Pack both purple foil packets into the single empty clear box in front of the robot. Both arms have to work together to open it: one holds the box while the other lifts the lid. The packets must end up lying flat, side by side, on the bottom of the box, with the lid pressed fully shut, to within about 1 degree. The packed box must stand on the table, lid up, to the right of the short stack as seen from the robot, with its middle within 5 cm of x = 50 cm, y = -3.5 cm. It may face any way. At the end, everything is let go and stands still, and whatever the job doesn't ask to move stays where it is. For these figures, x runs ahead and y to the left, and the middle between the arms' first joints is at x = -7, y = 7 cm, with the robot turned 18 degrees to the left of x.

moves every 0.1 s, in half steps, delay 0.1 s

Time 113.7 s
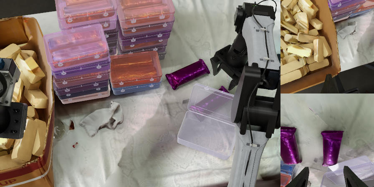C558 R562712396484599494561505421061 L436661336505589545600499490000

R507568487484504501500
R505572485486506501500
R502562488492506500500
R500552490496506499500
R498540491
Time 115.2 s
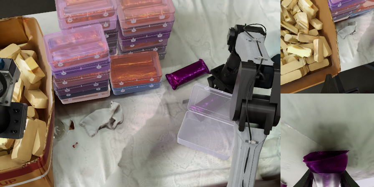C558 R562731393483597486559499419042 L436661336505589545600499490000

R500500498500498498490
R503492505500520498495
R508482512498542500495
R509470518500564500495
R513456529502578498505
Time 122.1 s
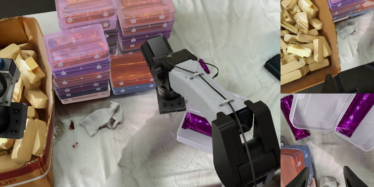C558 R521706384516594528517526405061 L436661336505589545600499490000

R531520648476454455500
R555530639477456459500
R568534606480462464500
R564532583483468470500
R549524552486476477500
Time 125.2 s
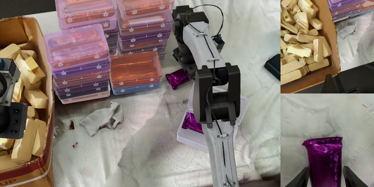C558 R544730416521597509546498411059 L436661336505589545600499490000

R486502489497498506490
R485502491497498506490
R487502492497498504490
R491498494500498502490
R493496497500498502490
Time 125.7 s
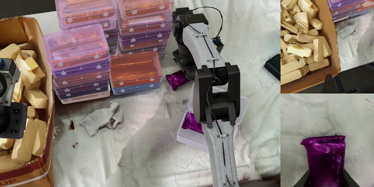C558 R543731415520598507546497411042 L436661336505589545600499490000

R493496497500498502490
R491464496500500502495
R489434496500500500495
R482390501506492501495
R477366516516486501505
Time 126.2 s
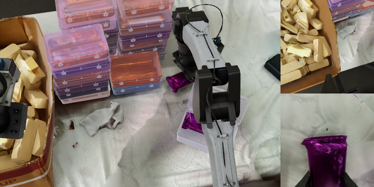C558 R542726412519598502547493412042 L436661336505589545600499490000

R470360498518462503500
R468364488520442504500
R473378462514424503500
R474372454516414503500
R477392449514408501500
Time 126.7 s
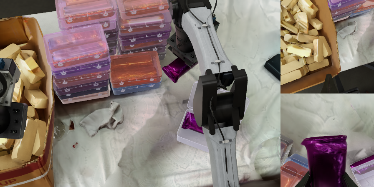C558 R535700406512598515574501433042 L436661336505589545600499490000

R478418443510406500500
R485454428502404498500
R491476419496404497500
R499484410490404498500
R503482409486406499500
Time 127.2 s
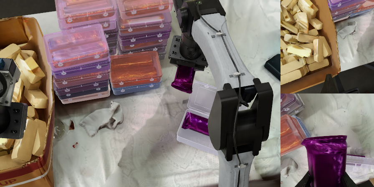C558 R533691390501599517599501485042 L436661336505589545600499490000

R510482406486406499500
R514484405488406500500
R523492413496406501500
R529500420503406505500
R536528425507404507500
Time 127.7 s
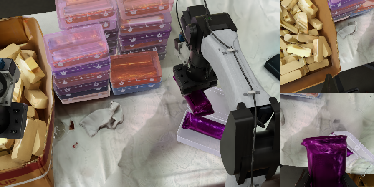C558 R535691368495600504590503542042 L436661336505589545600499490000

R538552436513404508500
R541572443513408508500
R540582449512412510500
R533568464512426510500
R526554472512436510500
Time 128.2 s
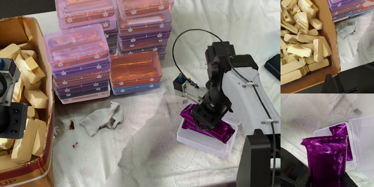C558 R544707355487599504556504583042 L436661336505589545599499490000

R514528488510454510500
R509514496509468508500
R503500505509482508500
R503496507507492505500
R502492509505498505500
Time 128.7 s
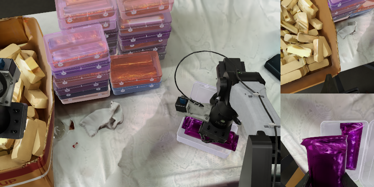C558 R546712353483598504537503593042 L436661336505589545599499490000

R502492509505500505500
R502494509505502505500
R502494509505504505500
R501494506
R499496504
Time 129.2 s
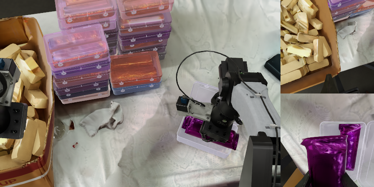C558 R546712353481598506537502593042 L436661336505589545599499490000

hold
hold
hold
R495516515
R488534530500504498500
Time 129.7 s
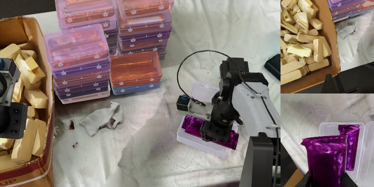C558 R546711355481598508537500593042 L436661336505589545599499490000

R486546522496504499500
R489556504490506500500
R492552490488504498500
R492548488490502498500
R492536488490500498500
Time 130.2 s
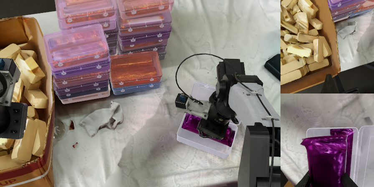C558 R545718359481598511540498592042 L436661336505589545599499490000

R494526489490500498500
R496520491492500499514
R496518491492500499511
R496518491492500499506
R496516491492500499500
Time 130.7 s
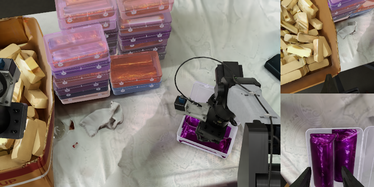C558 R545720358481598509540500592053 L436661336505589545599499490000

R497484493
R501450496
R505406507500514498508
R508370532509528496508
R511366539512552492500
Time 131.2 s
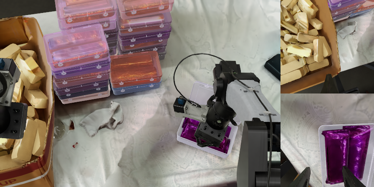C558 R545713354481598499544509589060 L436661336505589545599499490000

R515380537508572491500
R519406530502586490500
R521422528500594490500
R520438524498590489500
R520450522498582491500
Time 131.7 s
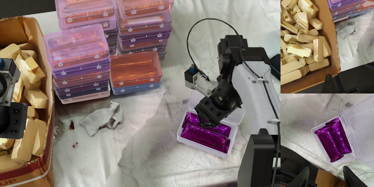C558 R547696358488599505581507559060 L436661336505589545599499490000

R515466519501558494500
R511478516503534494500
R508482512503518496500
R506482511505508497500
R506482513505504497500
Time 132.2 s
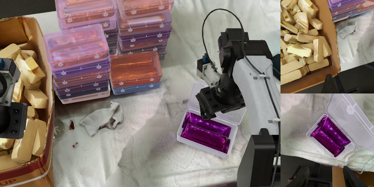C558 R548695359491600504593506537060 L436661336505589545599499490000

R506482513507502497500
R504486509
R503492505
R502494502
R502496502
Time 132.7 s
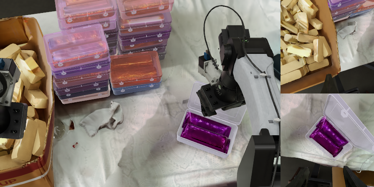C558 R549693360493599507593504537060 L436661336505589545600499490000

hold
hold
R510498522498518498500
R518498546498536498500
R532504581497564495500
R540510599495584495500
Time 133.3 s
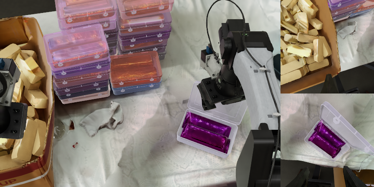C558 R549691365494600508596503529060 L436661336505589545600499490000

R553518610495598495500
R561522609497604495500
R552548581497586495500
R541572554499566496500
R516568501496542497500
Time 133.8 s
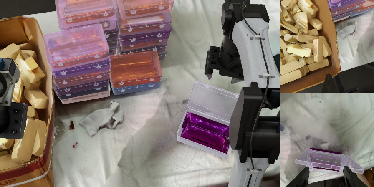C558 R557696387501600508597501476060 L436661336505589545600499490000

R498558459496524499500
R483540417492514499500
R475508406498508498500
R467492404
R465500406
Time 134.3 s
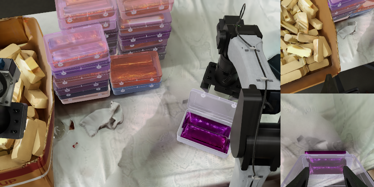C558 R554705376503600506593499463060 L436661336505589545600499490000

R467528406
R470548409
R475564418
R481570427
R486566442
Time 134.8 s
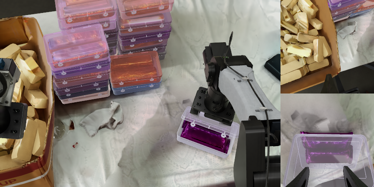C558 R548713361503600508593500463060 L436661336505589545599499490000

R491562451
R496550465
R498546467
R498550467494502499500
R498552465492502500500
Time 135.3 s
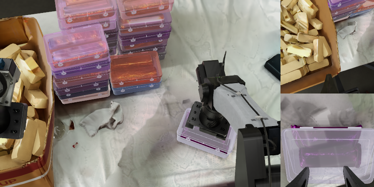C558 R546720358504599511593500462060 L436661336505589545599499490000

R500540467490500500500
R500532469490500500500
R496502469490500500524
R495478462490500500524
R486478444503502496511
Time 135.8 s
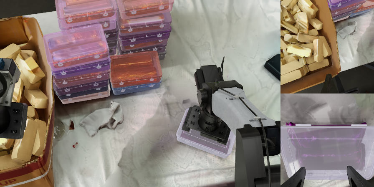C558 R546721354504600506593498462084 L436661336505589545599499490000

R474480442522500494500
R477492441524502492500
R490508443514506492500
R504516466505508493500
R508516477501506494500
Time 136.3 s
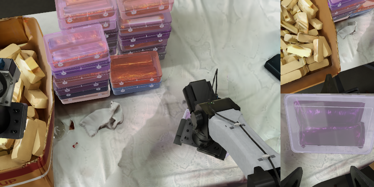C558 R541717345506598518593501464084 L436661336505589545600499490000

R511514486501504496500
R509512485
R507512487
R507512487
R506510489
